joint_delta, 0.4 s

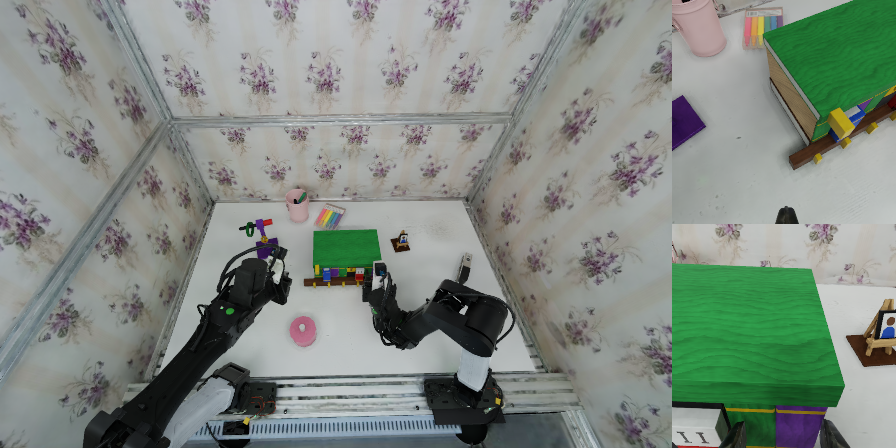R joints 50 108 27 61 47 13, 336 -92 84, 97 3 -22, 4 -100 2, 45. L joints -22 53 36 -19 2 2, 280 182 178, 73 -35 -59, -43 -90 0, 0. Camera -118 48 884, 64 -2 -77, -2 -100 0

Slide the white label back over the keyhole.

R535520549456538522501
